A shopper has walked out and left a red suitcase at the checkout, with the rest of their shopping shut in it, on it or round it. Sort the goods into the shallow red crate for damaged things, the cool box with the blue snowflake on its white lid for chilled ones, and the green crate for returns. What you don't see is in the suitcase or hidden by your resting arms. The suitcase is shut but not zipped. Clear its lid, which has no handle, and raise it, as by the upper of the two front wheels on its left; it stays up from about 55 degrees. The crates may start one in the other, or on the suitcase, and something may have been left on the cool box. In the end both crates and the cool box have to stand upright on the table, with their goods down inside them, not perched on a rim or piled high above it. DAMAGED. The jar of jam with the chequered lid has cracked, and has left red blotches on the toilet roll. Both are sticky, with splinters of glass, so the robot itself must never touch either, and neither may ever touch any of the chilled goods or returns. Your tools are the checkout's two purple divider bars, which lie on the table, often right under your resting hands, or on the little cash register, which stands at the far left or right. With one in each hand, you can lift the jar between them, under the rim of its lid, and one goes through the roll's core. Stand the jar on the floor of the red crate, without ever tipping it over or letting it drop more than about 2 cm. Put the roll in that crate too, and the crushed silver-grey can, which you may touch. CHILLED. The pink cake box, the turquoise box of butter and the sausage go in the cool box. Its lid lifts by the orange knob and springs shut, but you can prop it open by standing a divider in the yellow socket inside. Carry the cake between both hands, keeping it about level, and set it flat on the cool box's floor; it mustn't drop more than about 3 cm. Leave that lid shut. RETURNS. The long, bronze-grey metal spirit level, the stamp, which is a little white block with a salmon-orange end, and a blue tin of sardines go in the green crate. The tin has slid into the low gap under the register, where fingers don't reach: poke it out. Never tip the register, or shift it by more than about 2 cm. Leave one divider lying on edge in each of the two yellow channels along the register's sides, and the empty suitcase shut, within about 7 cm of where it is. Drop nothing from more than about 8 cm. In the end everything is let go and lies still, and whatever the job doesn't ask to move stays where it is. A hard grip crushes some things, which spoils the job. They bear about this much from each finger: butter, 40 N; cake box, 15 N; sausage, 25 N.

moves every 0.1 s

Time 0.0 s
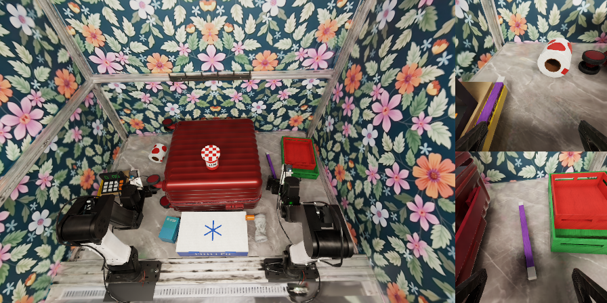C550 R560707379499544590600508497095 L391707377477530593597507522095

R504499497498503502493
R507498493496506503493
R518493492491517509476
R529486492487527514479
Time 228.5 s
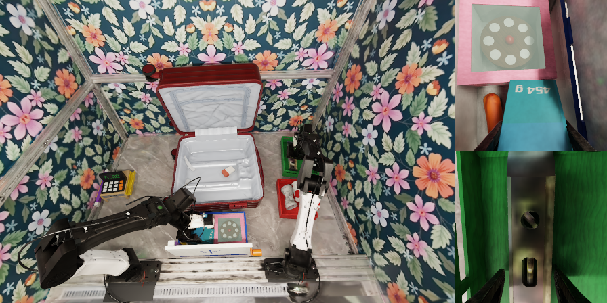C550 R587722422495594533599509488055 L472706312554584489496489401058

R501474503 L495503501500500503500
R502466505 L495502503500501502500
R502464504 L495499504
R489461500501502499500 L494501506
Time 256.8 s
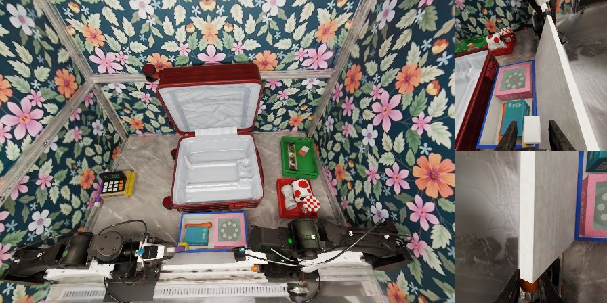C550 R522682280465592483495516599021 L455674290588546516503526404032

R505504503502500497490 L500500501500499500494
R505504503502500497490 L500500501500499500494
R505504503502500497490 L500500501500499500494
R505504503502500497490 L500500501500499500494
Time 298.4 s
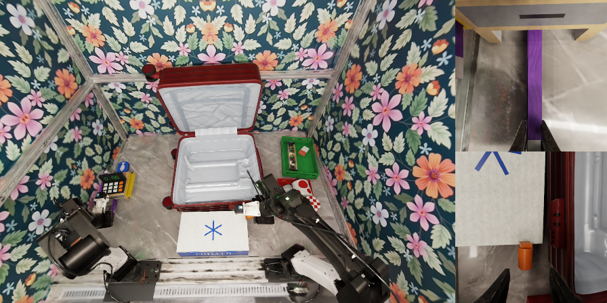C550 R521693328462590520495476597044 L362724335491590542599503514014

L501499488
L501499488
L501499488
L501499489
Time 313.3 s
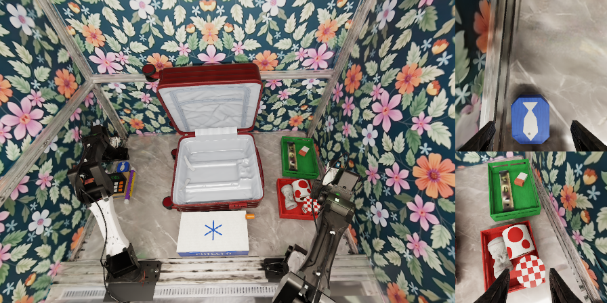C550 R589672346522571567595499469044 L352712411491594534599504515079

L502503497
L502502497
L501501498
L500497500
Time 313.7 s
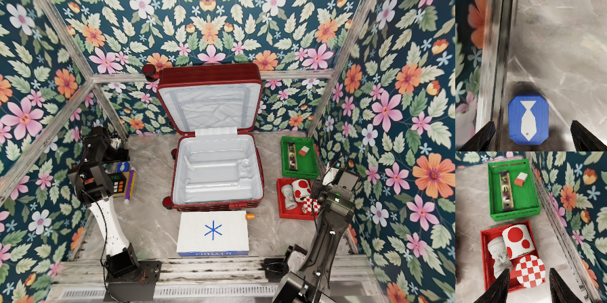C550 R589672346522571567595499469044 L352714410492594532599503516079

L500496501
L500496501
L500496501
L499496501
L499496501
L499496501
L500496501
L500496501
L500496501
L499499500
L499503500
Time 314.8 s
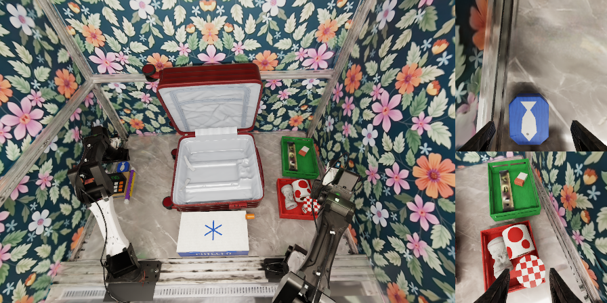C550 R589672346522571567595499469044 L352713410492594533599503516079

L498511499
L497519500500499500500
L497526499
L496530499
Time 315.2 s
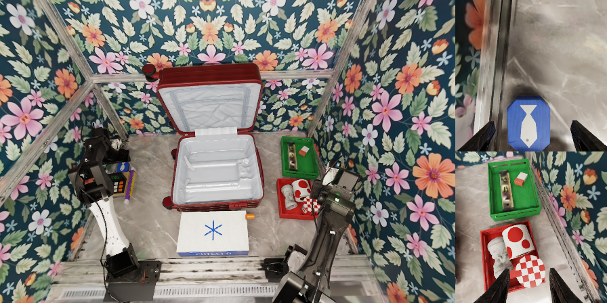C550 R589672346522571567595499469044 L352716411492594533599503516079

L495527499
L495525499
L496524499
L497525498
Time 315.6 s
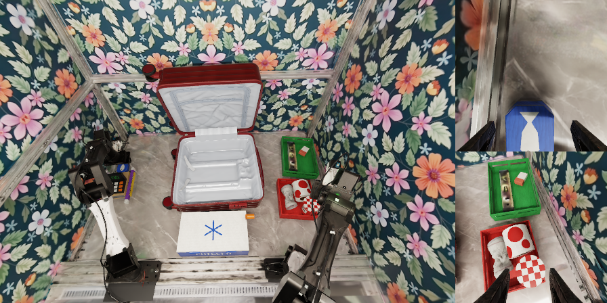C550 R589672346522571567595499469044 L351719411491593535599504516079

L498524497
L498524496497498498500
L498523495497498498500
L499522495497499498500
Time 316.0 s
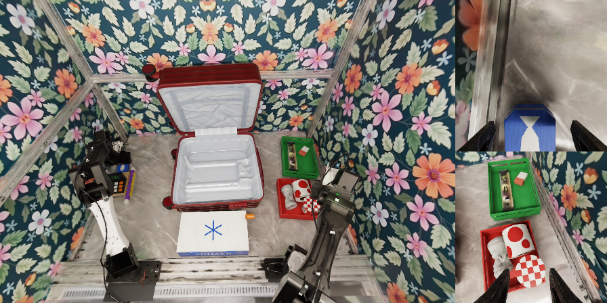C550 R589672346522571567595499469044 L351720412491593535599503516079

L498520495497499499500
L499519495497499499500
L499520494497499498500
L499518495497499498500
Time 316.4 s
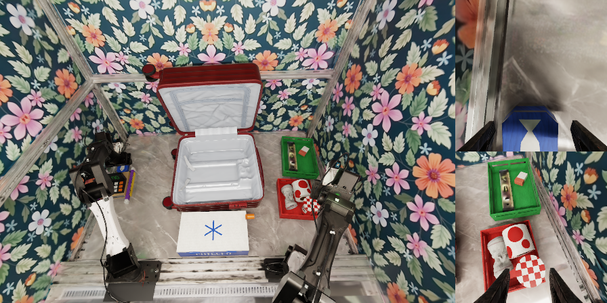C550 R589672346522571567595499469044 L351723411491594534599503517079

L499512496
L499504499
hold
L502498500
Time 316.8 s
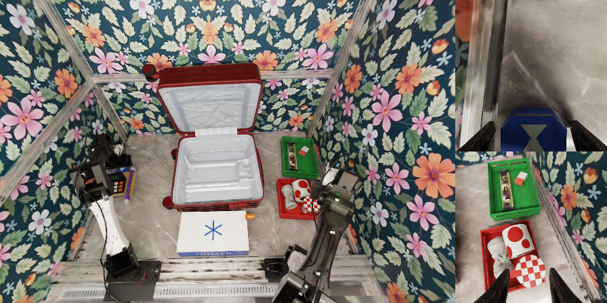C550 R589672346522571567595499469044 L350726410492594533598502518079

L502499500
L502499500
hold
L501498500
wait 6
L500499499500500500460
L500499499500500500460
L500499499500500501460
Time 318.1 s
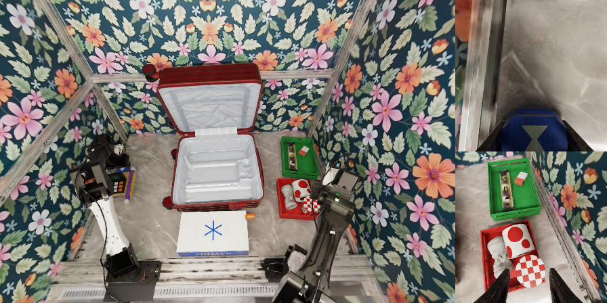C550 R589672346522571567595499469044 L351726410492594533598502518056

L500499500500500501460
L500499500500500501460
L499499499500500501460
L499499499
hold
L499496499
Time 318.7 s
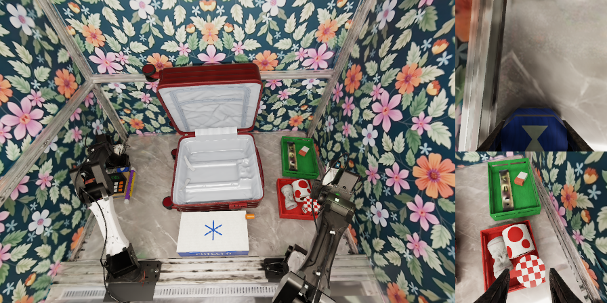C550 R589672346522571567595499469044 L351726410492594533598502518056

L499492499
L499483499
L499475499
L501465499
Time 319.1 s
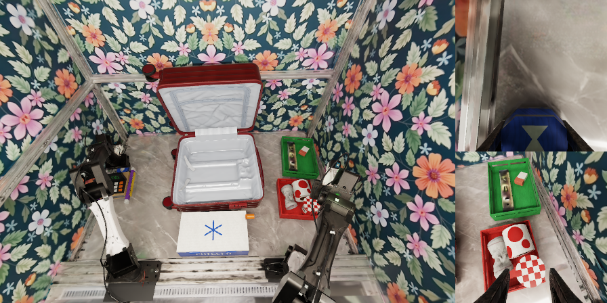C550 R589672346522571567595499469044 L351725409493595530598501518056

L500456503
L512439502505500499490
L523425500507499498490
L536413495509498495490
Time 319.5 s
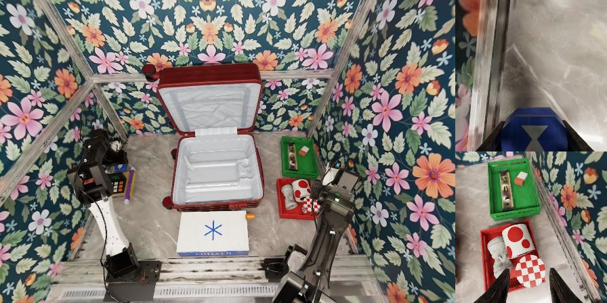C550 R589672346522571567595499469044 L352717407494595529598501519056

L546407495511498494490
L551410489511498492490
L551418484510498490490
L554432479507502490490
